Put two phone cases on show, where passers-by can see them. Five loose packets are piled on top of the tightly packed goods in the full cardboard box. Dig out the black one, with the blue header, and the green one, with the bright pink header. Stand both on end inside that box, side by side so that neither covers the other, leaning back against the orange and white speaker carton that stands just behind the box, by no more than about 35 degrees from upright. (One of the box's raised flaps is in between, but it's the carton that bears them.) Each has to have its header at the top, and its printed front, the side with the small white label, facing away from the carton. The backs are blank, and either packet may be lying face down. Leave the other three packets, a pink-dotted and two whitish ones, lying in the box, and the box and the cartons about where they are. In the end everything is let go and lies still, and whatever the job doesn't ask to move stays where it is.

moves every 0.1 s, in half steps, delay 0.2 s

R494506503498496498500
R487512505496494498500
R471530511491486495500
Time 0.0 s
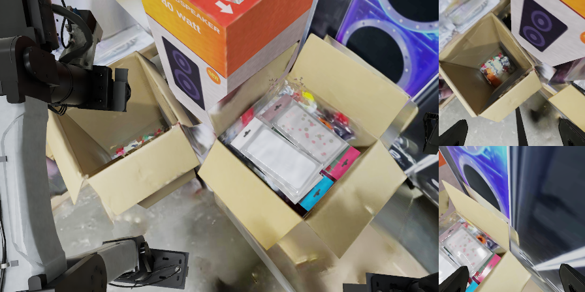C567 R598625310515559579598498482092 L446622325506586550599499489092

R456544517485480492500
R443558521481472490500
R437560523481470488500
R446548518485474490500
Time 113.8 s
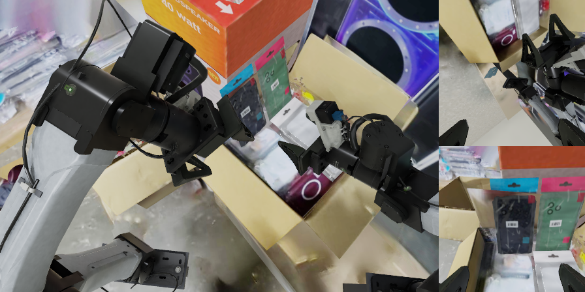C567 R534653321438538569575501566091 L504617291562578503571442540091

R511512491
R511512491
R511512491
R511512491
R511512491
R511512491
R509508493
R505504495
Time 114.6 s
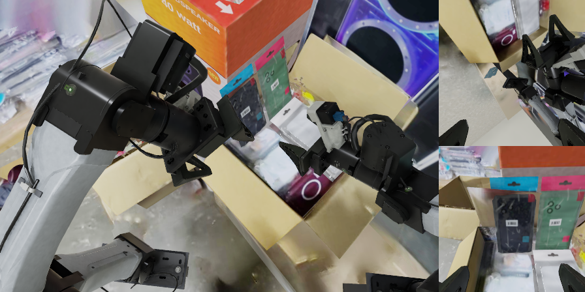C567 R535655320439539568575501566091 L504617291562578503571442540091

hold
hold
hold
hold
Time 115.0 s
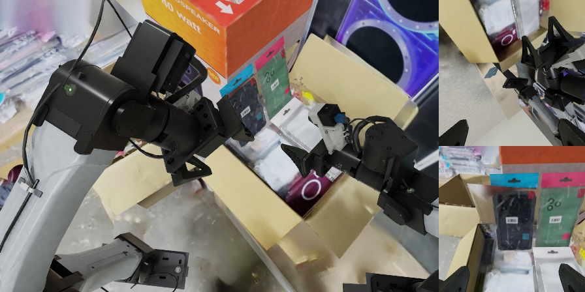C567 R535655320438539568575501567091 L504617291562578503571442540091

hold
hold
hold
hold
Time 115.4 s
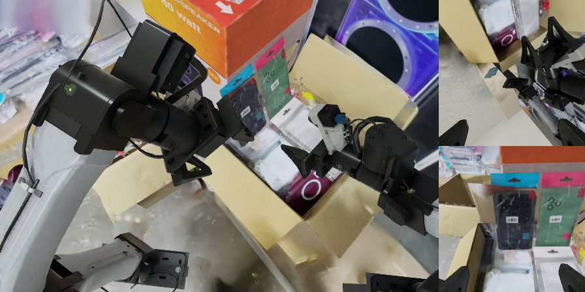C567 R536655320438539568574501567091 L504617291562578503571442540091

hold
hold
hold
hold
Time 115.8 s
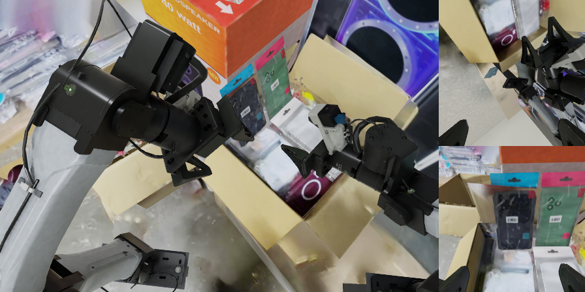C567 R536655320438540568574501567091 L504617291562578503571442540091

hold
hold
hold
hold
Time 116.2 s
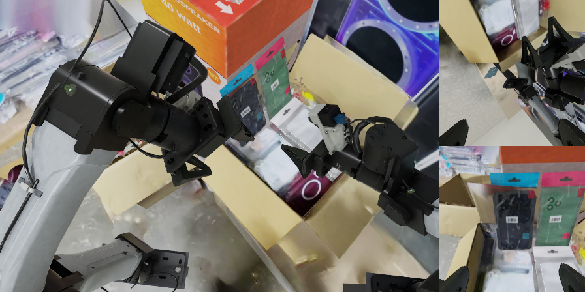C567 R536655320438540568574501567091 L504617291562578503571442540091

done
